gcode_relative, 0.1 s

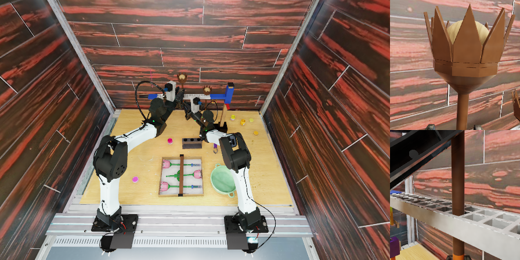R 565 7 265, 65 71 29, 74 -68 1, 8. L 558 19 360, 85 -47 26, -48 -88 0, 29. Camera -112 -47 859, 63 -2 -78, 0 -100 2

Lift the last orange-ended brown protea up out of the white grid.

T1 G91 G1 X0.0 Y0.0 Z0.0 A0.0 B-0.1 C0.0 S4.7
T2 G91 G1 X0.7 Y-0.4 Z0.4 A0.0 B0.0 C0.0 S29.8
